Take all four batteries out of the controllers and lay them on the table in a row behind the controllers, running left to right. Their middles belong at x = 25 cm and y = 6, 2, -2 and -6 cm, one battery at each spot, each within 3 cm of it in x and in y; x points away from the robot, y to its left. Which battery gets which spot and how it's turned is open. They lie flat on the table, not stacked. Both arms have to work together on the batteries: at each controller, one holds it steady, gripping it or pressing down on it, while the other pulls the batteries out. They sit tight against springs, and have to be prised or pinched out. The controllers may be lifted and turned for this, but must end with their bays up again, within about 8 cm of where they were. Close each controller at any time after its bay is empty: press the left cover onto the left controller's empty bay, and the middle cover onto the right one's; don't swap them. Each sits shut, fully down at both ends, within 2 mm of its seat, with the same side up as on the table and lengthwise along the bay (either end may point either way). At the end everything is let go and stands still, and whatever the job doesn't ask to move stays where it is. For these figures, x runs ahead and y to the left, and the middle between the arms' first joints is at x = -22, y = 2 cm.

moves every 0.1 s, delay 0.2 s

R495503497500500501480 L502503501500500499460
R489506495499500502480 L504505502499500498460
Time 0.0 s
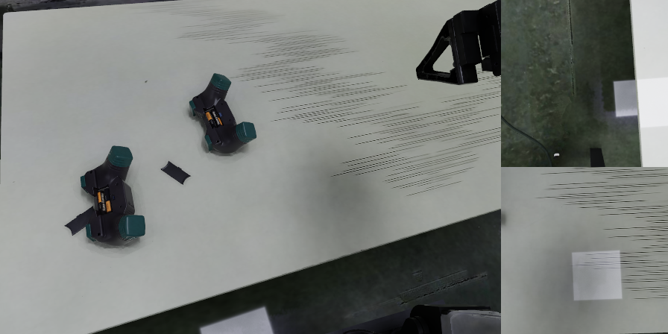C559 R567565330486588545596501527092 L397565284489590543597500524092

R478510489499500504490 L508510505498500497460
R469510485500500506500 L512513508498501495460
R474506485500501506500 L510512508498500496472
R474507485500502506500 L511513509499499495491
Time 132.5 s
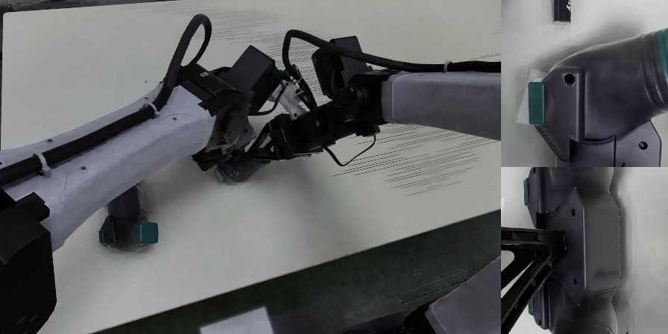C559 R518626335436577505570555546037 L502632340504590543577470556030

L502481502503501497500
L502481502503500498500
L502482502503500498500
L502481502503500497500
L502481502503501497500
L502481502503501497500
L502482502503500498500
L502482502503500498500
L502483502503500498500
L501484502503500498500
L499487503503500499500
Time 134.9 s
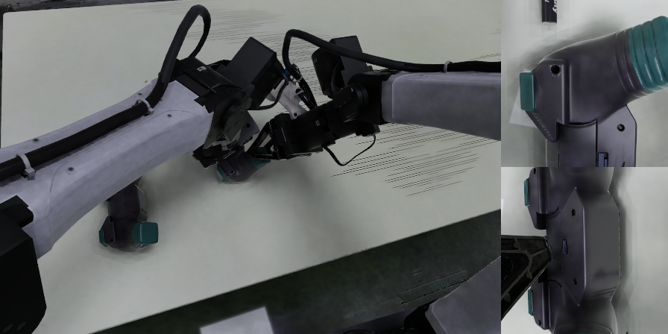C559 R518626335436577506570555546037 L503628340507589545577467555030

L500500501500500500492
hold
hold
hold
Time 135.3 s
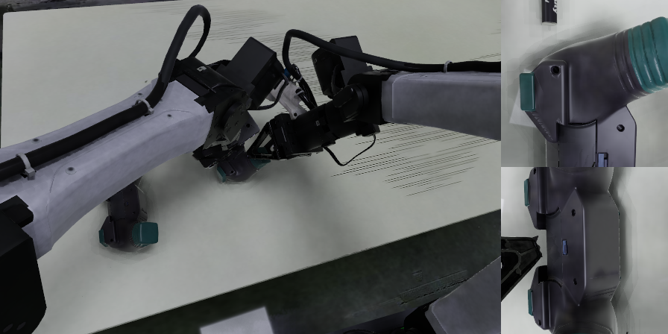C559 R518626335436577506570555546037 L503628340507589545577467555000

L500505498498501501500
L500510496497501501500
L501513496497501501500
L501516497496501501500
L502518498496501501500
L502520498496501500500
L502525496495501501500
L502531493493502501500
L502530494494502501500
L502530494494502501500
L501530494494501502500
L500531493493501502500
L499520494495501502500
L497509496497500502500
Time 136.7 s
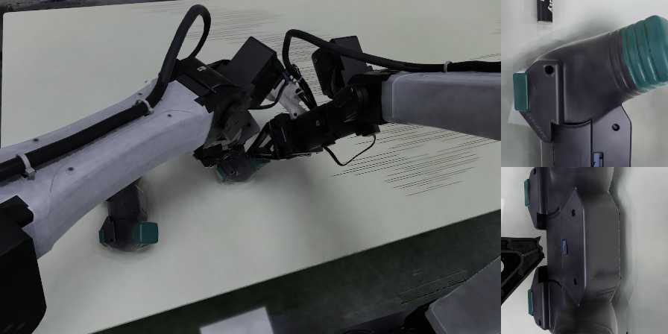C559 R518626335436577506570555546037 L504628341508589545577466554000

L496496495
L494486494
L495479496501500501514
L497472499503500499511
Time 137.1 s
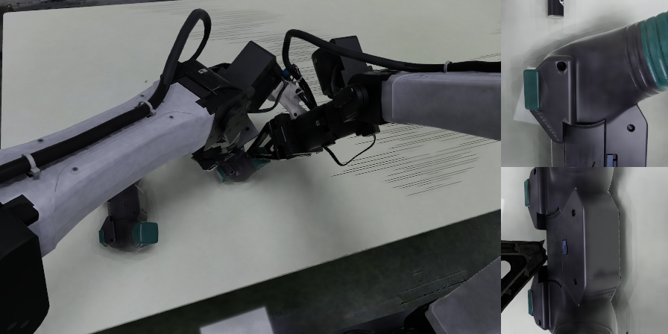C559 R518626335436577506570555546037 L503630339505591542578470555000

L498472501504500499507
L499474501504500499500
L499480501503500499500
L499483501
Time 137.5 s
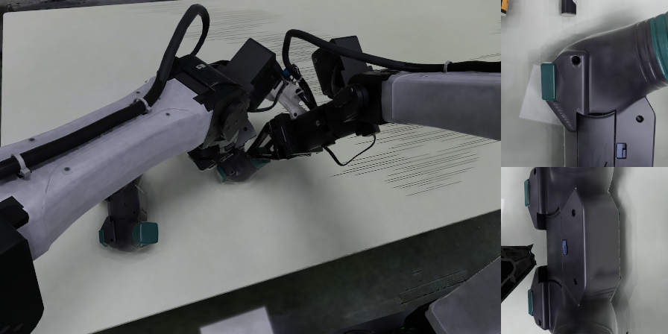C559 R518626335436577506570555546037 L502627338505591541578471555012

L499484501
L499484501
L500484502503500499500
L500487502
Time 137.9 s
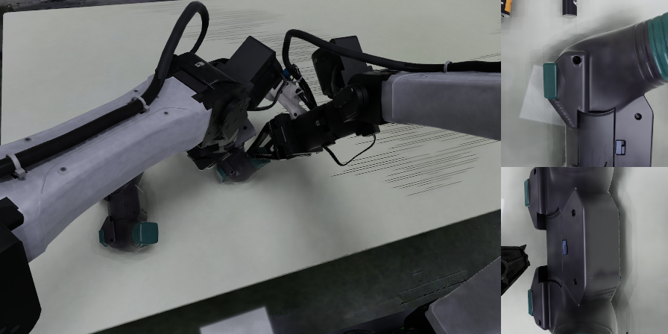C559 R518626335436577506570555546037 L501626338505591541578471555012

L500494501
hold
hold
hold
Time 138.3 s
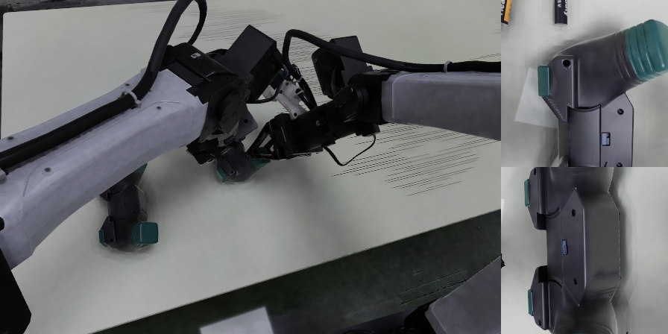C559 R518626335436577506570555546037 L501622338506590544578469555012

R500500500500500500514 L497497501
R500500500500500500505 L493493502
R500500500500500500510 L486483503
R501501500501500500506 L480473505
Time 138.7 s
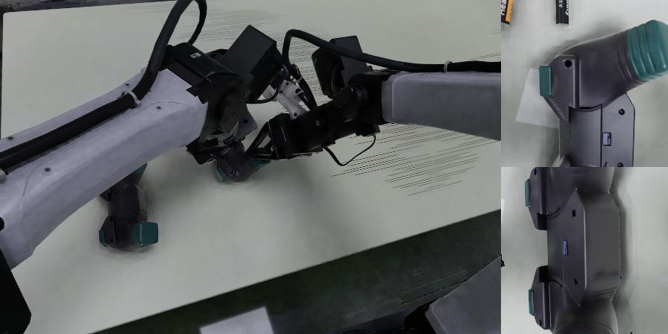C559 R518626335436576506570555546044 L501622338505590543578469555012

R501501500501500500521 L471467502501501499500
R501501500500500500517 L467467498501503498500
R500501499500500500508 L471477492499504499500
R500501499500500500517 L472492482496506500528
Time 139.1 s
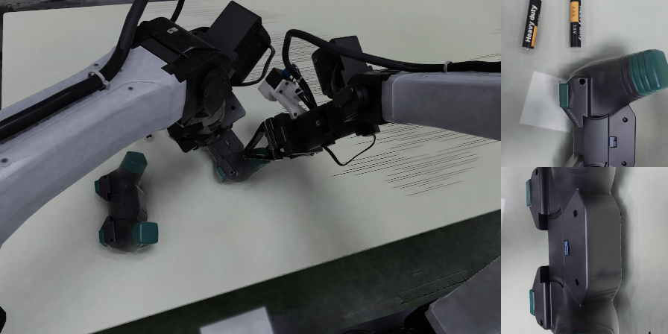C559 R518626335436576506569555546063 L494614339504589544578469554012

R500501499500500500516 L471504475494507501528
R501501499500500500507 L469506472493508501513
R502499499 L468502472494508501500
R502497498 L469500471495509500500
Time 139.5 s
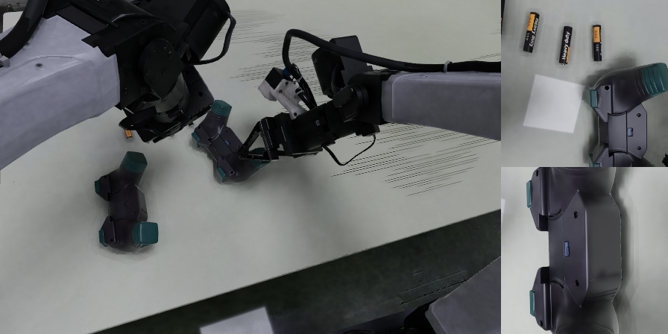C559 R518626335435576506569555547083 L484606334506590544580470551039

R503495498 L470501470495509500500
R503496498 L479506478495507500500
R505493499 L479507478495507500500
R506489500 L476509473494508500500
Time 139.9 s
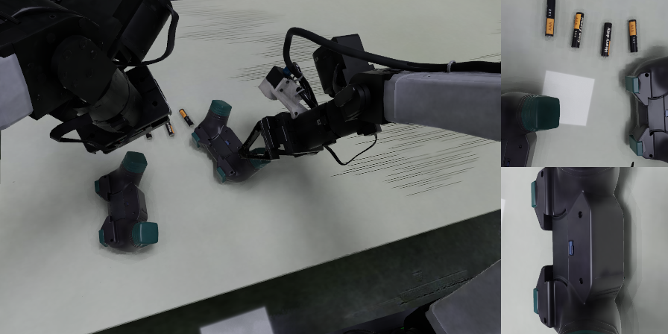C559 R518625335435576506569555547083 L472601326507590542584472546040

R507484502 L470507469494509500500
R504484505 L479506477495507499500
R504479507 L479506476495508500500
R506476507 L477510471493508500500
